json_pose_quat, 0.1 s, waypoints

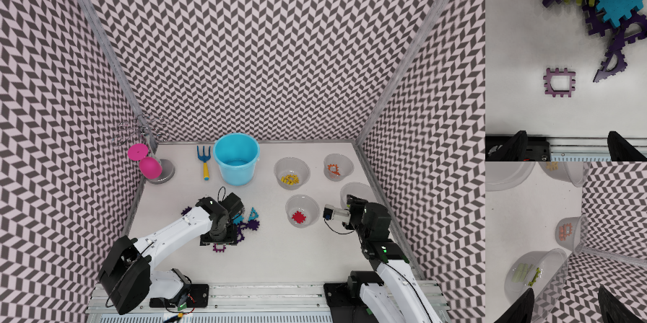R 276 -319 157, 87 -8 -48, 48 -3 87, 63. L 160 164 96, -1 0 -100, 0 -100 0, 79. Camera -103 74 892, 63 1 -78, 0 -100 -1
{"right": {"position": [0.276, -0.319, 0.157], "rotation": [0.377, 0.630, 0.587, 0.340], "gripper": 0.063}, "left": {"position": [0.160, 0.164, 0.096], "rotation": [0.002, -1.000, 0.000, 0.003], "gripper": 0.079}}

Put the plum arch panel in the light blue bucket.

{"right": {"position": [0.275, -0.320, 0.159], "rotation": [0.382, 0.633, 0.580, 0.342], "gripper": 0.064}, "left": {"position": [0.178, 0.160, 0.074], "rotation": [0.000, -1.000, -0.001, 0.004], "gripper": 0.080}}
